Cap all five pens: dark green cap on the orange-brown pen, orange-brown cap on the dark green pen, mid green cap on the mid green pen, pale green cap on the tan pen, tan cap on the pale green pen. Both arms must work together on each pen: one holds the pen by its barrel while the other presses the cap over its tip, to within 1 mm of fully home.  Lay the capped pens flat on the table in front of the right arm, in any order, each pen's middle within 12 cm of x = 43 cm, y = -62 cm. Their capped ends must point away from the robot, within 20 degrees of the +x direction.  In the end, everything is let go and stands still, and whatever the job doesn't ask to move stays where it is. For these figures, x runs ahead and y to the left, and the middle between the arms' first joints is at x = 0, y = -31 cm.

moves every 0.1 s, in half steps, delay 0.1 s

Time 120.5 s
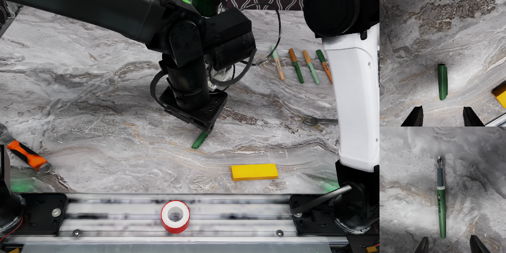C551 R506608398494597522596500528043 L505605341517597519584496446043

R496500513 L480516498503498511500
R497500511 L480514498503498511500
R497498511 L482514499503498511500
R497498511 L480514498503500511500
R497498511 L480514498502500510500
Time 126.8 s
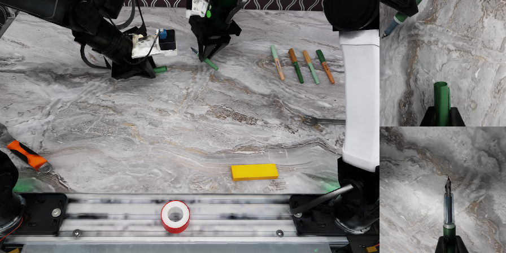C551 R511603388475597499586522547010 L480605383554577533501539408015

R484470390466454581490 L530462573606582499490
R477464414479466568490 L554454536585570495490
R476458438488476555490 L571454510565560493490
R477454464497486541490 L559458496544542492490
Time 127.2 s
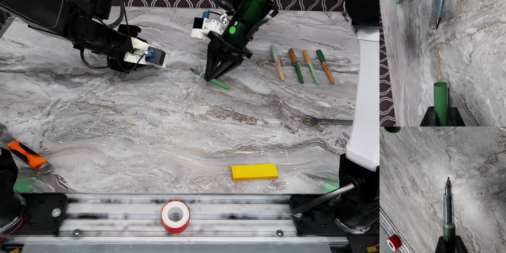C551 R512606374451583474565554554010 L481605393565564541472571435015

R484456473499492530490 L547466492528530491490
R490460479499496521490 L528470494518520490490
R494466480496498516490 L520476497513514490490
R497468480496500513490 L517478497510512490490
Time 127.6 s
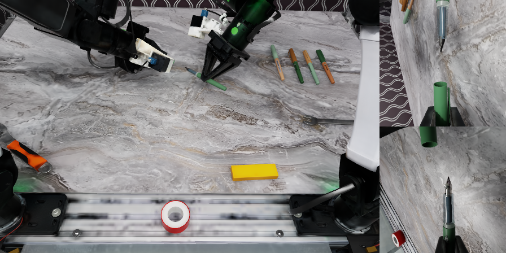C551 R510604373444578473556560557010 L486603393569560541465577447015

R497470480495500511490 L517480497510512490490
R498470482495500511490 L515480495508512489490
R498470482495502511490 L515480495508510489490
R497470480495502511490 L515480495507510490490
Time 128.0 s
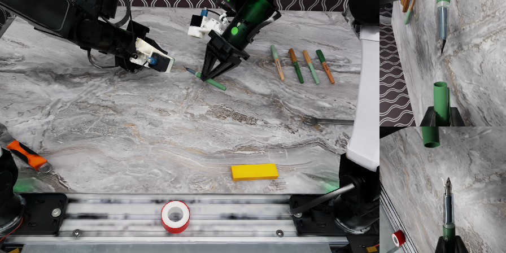C551 R510604373444578473556560557010 L486602393570559541465578448015

R497470480495502511490 L515482495507510490490
R498470479495502511490 L515480495507510490490
R498470479495502511490 L515480495507510490490
R498470479495502511490 L515480495507510490490
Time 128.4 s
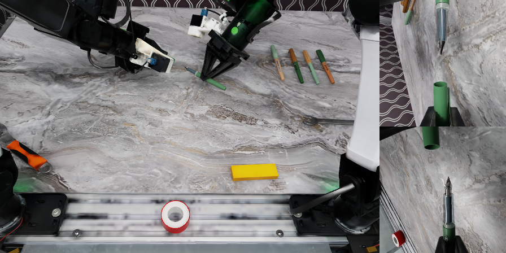C551 R510604373444578473555560557010 L486603393570559541465578448015

R500470480496502510490 L515480495507510490490
R500470480496502510490 L515480495507510490490
R498470479493502510490 L513484496505508491490
R500470480493502510490 L508488497506506494490
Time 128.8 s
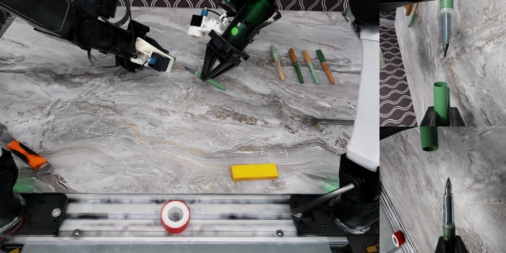C551 R510604373443578473555560558010 L487601393572557540466579450015

R500470480493500510490 L506492497503504497490
R500470480493502510490 L503494500
R498470479495500509490 L503494500
R497470480495500509490 L503494500
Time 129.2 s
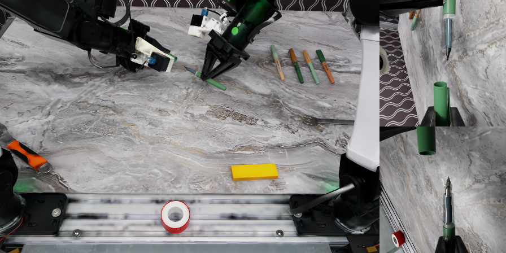C551 R510604373443578473555560558010 L488601392574555539466580451015

R497470480493502510490 L503494500
R497470480496502510490 L503494500
R497470480496500510490 L501494501
R498470479493500510490 L501496501
R498470479493500510490 L501496501
R498470479493502510490 L501496501
R494472483495502511490 L501498499
R491474486493502513490 L501502496497500500490
R488478489492502514490 L500504494
R486480492492502514490 L500504494496502501490
R486482492492502514490 L498504493
R489484492493502513490 L499504496
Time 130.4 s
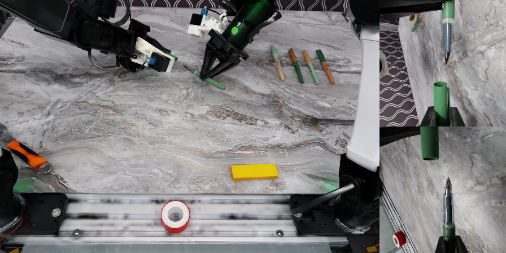C551 R509603373442577473554561558010 L488601392574555539466580451015

R490484490492502511490 L499504496
R491486489490500510490 L499504496
R493486487490500510490 L497504497
R493486487490502510490 L497504497
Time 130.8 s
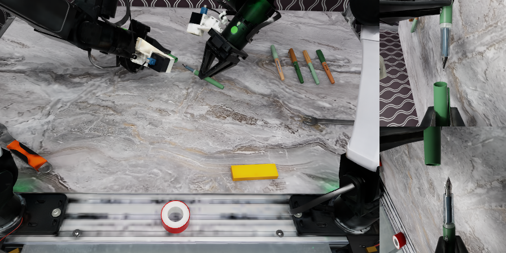C551 R509603374441576474553561558010 L488601392574555538466580452015

R494486486490502510490 L497504497
R494486486489500509490 L497504497
R495486485489500509490 L497504497
R495486485489502509490 L497502497
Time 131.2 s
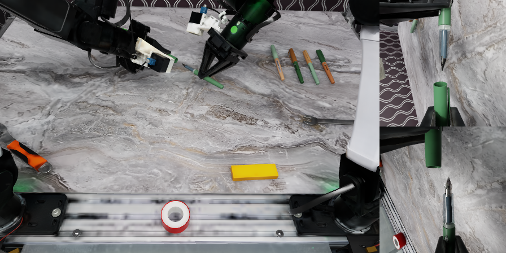C551 R509603374441576474553561558010 L488601391574555538465580451015

R495488485490502507490
R495488485490502507490
R495488485489500509490
R495488485490500507490 L500496503
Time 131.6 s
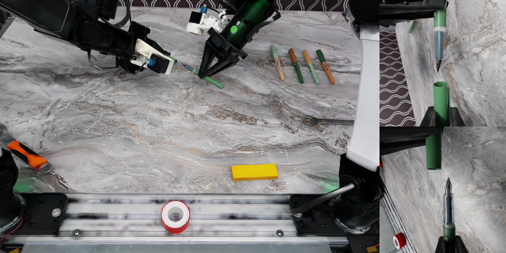C551 R509603374441576474553561558010 L488602391574556537465579450015

R495488485490502507490 L500496503
R495488485490502507490 L500496503
R495488485489502509490 L500496503
R495488485489500509490 L500496503
R495488485490500507490 L500496503
R495488485490502507490 L500496503
R495488485490502507490 L500496503
R495488485489502509490 L500496503
R495488485489502509490 L501496501
R495488485490502507490 L501496501
R495488485490502507490 L501496501
R495488485490500507490 L501496501
R495488485489502509490 L501496501
R493486487492500509490 L499494507503498500490
R490484490493500510490 L496492510504496499490
R489484492495500511490 L495490511504496499490
R487482493496500513490 L495490514506496497490
R486484492495500511490 L496490513506496497490
R488484489495500511490 L497490511506496497490
R490484487493500510490 L497490511
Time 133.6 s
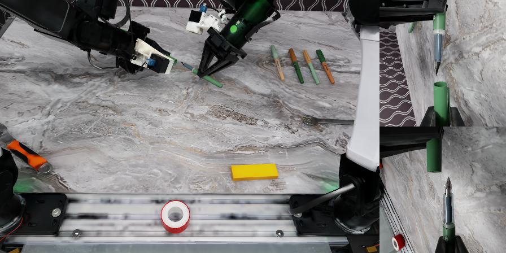C551 R508603375440576475552561559010 L488602391574556537465579450015

R490484487493500510490 L497492509
R491484486492500509490 L497492509
R491484486492500509490 L497492509
R491484486490500510490 L497492509
R491484486490500510490 L497492509
R491484486490500510490 L497492509
R491484486492500509490 L496494507
